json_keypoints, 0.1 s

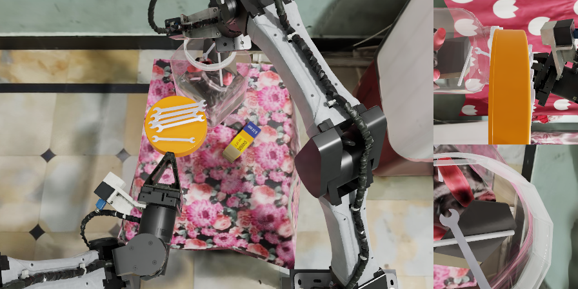R 486 -38 260, 39 18 -90, 90 12 41, 14. L 222 54 257, 99 -14 -3, 3 -2 100, 19. Camera 32 -37 919, 32 1 -95, 0 -100 -1
{"right": {"points": [439.6, -59.6, 368.7, 470.9, -39.7, 253.3, 502.0, -35.5, 267.6]}, "left": {"points": [103.4, 71.1, 260.9, 222.7, 53.6, 276.7, 221.5, 54.5, 237.4]}}

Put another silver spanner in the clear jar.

{"right": {"points": [440.4, -38.7, 338.9, 477.2, -30.5, 224.5, 495.1, -26.3, 232.4]}, "left": {"points": [103.4, 71.1, 260.9, 222.4, 53.8, 267.0, 221.8, 54.3, 247.1]}}
